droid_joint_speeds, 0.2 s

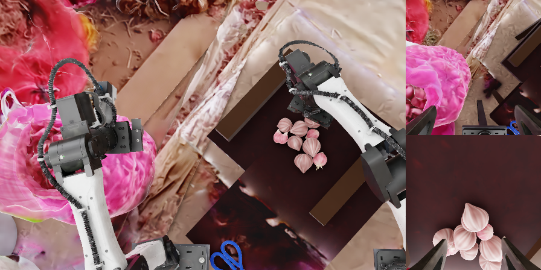R joints 32 132 112 -70 0 62, 375 -68 74, -1 0 -100, -50 -87 0, 64. L joints 14 78 97 -85 5 12, 272 360 324, 42 0 -91, 1 -100 0, 94. Camera 5 -15 1280, 25 19 -95, 3 -98 -19

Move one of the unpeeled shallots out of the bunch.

[0.00, 0.01, 0.01, -0.01, 0.00, 0.00, 0.32, 0.00, 0.00, 0.00, 0.00, 0.00, 0.00, 0.00]
